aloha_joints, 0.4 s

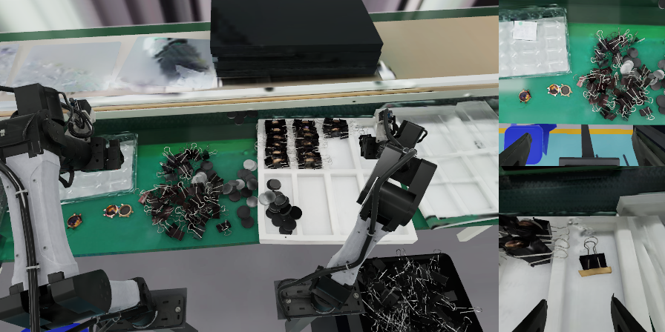R joints -37 114 68 2 -27 -21, 449 -471 87, 79 -3 -61, -5 -100 -3, 56. L joints 13 77 99 -85 7 11, 273 274 319, 46 -2 -89, 1 -100 3, 92. Camera -143 -45 877, 56 -3 -83, -7 -100 -2
[0.232, 1.350, 1.727, -1.491, 0.130, 0.189, 1.00, -0.643, 1.997, 1.193, 0.033, -0.465, -0.371, 0.61]

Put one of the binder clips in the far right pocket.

[0.232, 1.350, 1.727, -1.491, 0.130, 0.189, 1.00, -0.627, 1.710, 1.009, -0.120, -0.459, -0.454, 0.61]
